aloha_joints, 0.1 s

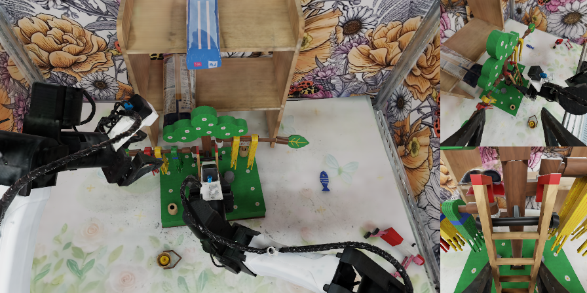R joints 58 105 64 15 50 21, 363 29 183, 96 8 -26, 8 -100 -1, 49. L joints -11 94 124 -83 35 36, 321 140 389, 38 -67 -64, -87 -50 0, 68. Camera -8 14 926, 53 -2 -85, -2 -100 1
[-0.196, 1.637, 2.168, -1.441, 0.618, 0.635, 0.73, 1.014, 1.829, 1.122, 0.270, 0.868, 0.359, 0.53]

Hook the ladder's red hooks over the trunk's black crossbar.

[-0.196, 1.637, 2.168, -1.441, 0.618, 0.635, 0.74, 1.024, 1.843, 1.067, 0.319, 0.882, 0.348, 0.47]
